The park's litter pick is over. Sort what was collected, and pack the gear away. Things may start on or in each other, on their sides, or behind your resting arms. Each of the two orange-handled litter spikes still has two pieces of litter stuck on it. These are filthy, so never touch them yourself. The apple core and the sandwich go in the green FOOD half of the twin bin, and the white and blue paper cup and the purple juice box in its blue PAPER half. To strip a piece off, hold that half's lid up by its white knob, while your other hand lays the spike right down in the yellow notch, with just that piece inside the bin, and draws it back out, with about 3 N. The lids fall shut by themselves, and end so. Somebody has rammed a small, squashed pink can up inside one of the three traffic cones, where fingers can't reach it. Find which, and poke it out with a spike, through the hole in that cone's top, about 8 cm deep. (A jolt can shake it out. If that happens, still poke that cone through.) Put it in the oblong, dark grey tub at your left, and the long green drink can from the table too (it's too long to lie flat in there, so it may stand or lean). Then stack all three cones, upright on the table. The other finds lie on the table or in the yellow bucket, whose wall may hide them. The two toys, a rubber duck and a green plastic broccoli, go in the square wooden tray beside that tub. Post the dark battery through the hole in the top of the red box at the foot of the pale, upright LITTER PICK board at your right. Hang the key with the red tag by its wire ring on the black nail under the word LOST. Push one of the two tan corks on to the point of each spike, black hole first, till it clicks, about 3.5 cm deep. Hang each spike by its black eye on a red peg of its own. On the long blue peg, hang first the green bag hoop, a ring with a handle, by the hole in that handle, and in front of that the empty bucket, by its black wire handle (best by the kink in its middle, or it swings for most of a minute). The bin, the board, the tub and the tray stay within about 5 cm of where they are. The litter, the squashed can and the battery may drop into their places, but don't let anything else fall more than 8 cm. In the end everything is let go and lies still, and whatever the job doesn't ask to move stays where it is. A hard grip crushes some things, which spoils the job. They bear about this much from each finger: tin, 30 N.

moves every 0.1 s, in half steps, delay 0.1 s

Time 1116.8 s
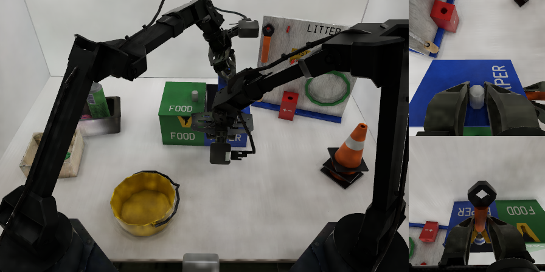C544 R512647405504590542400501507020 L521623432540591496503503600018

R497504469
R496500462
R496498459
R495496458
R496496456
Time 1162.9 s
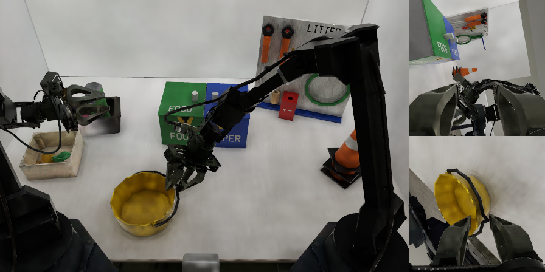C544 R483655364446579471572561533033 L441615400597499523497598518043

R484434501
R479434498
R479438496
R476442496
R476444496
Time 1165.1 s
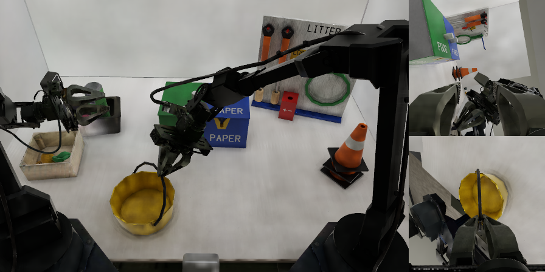C544 R478638363446580473573560533006 L441615400597499523497598518043

R472486486521498462495
R472488486524494459495
R470490487524494459495
R473494490524494459495
R475506491523494455495
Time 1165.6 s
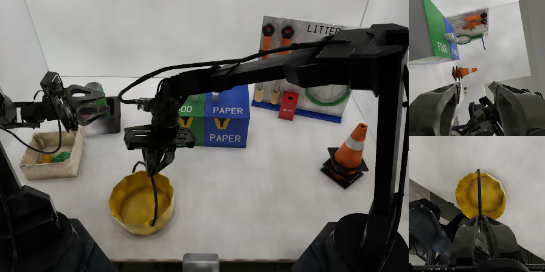C544 R471633359473595487587530539006 L441615400597499523497598518043

R472506491523496455495
R476494493520496463495
R482478496516496470495
R514462514510490482495
R545456529504486487495
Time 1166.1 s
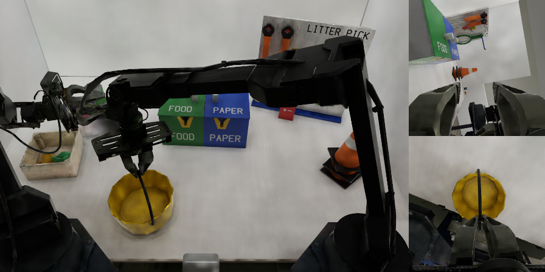C544 R466630356496600497590505544006 L441615400597499523497598518043

R568462543500482492495
R577466550500484494495
R586480550499484493495
R563486533500490494495
R563488530499490496495
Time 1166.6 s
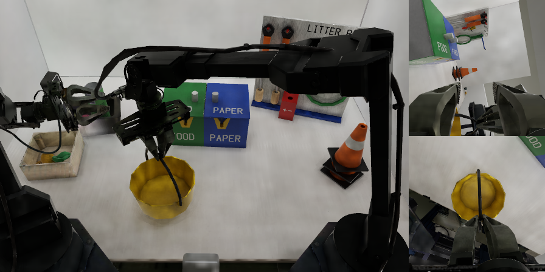C544 R480622364502600496583501556006 L441615400597499523497598518043

R569488533499486496495
R579484540496484496495
R563492533497492494495
R563492530497494494495
R569490530497490497495
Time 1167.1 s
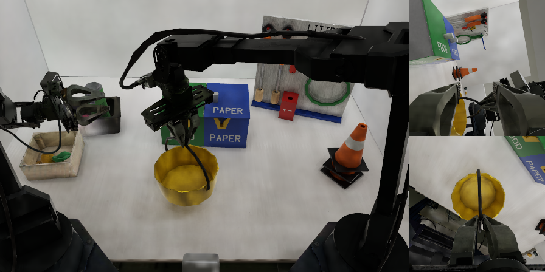C544 R492619370504600494577501564006 L441615400597499523497598518043

R580486536497486497495
R562490532497494497495
R563494530497494497495
R569494530496490496495
R580490536496490499495
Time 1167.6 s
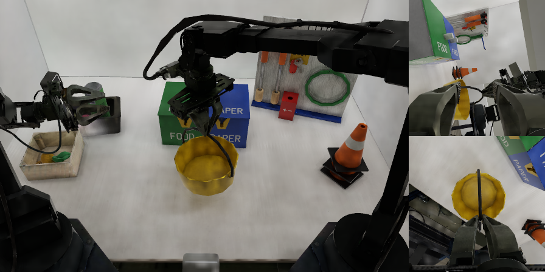C544 R505616376504600493569503572006 L441615400597499523497598518043

R565494529497496497495
R563494527497496497495
R568492526496492499495
R580490533496490499495
R563494527
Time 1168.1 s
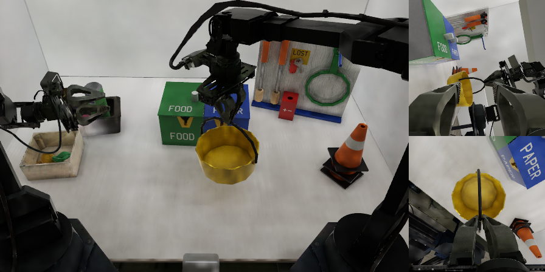C544 R518613383503600492564504577006 L441615400597499523497598518043

R563494527497496500495
R566494527497492500495
R580492533497492500495
R562496526
R563496524497496500495
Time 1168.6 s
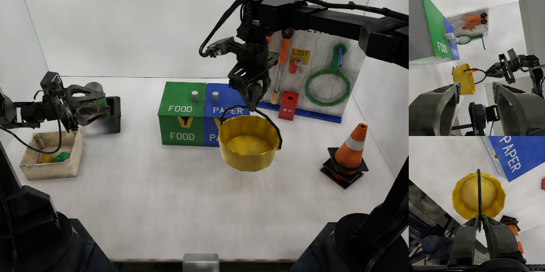C544 R533609390502600491560506580006 L441615400597499523497598518043

R566494527497492500495
R579490534499494501495
R561492530
R558488533501498501495
R562486534501492501495
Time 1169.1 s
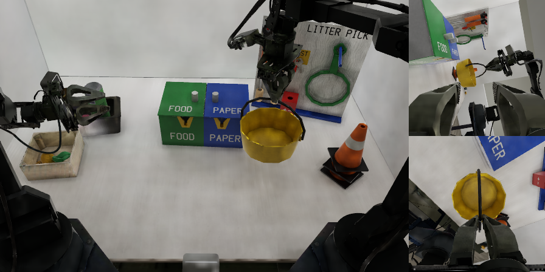C544 R545608395501600490555508583006 L441615400597499523497598518043

R575484539501492501495
R561488533
R561492530501496501495
R565492534501492501495
R576492540501490501495
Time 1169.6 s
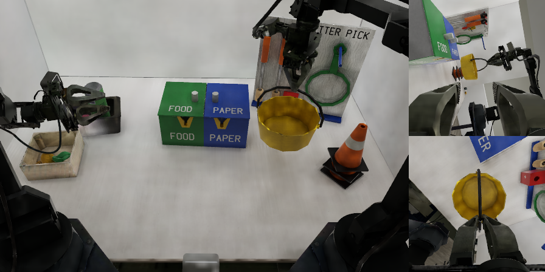C544 R557603401499600493548506587006 L441615400597499523497598518043

R562498532
R561500530499494499495
R562498534500490500495
R575496539500490500495
R563500530
